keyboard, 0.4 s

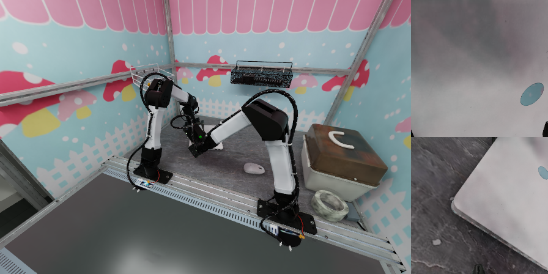R -46 493 660, -19 63 75, 80 -34 49, 0. L -62 507 857, 31 95 -5, 95 -31 7, 100. Camera 554, 0 54 84, 100 0 0

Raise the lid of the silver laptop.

L> d7 r51 w3 i3 e1 l11
